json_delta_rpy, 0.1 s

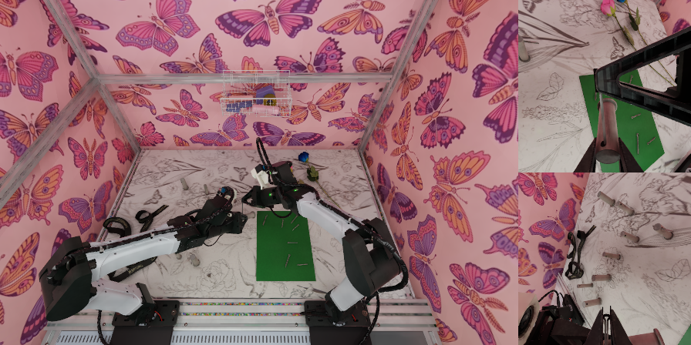R 318 -7 185, 21 81 -54, 33 -58 -74, 6. L 263 -2 154, 54 -54 -65, -27 -84 48, 19. Camera -126 -62 882, 63 1 -78, 0 -100 -1

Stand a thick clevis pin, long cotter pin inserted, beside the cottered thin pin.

{"right": {"position": {"x": -1.7, "y": 0.1, "z": -0.8}, "rotation": {"roll": 0.0, "pitch": 0.6, "yaw": 0.3}, "grip": 0.00}, "left": {"grip": 0.00}}
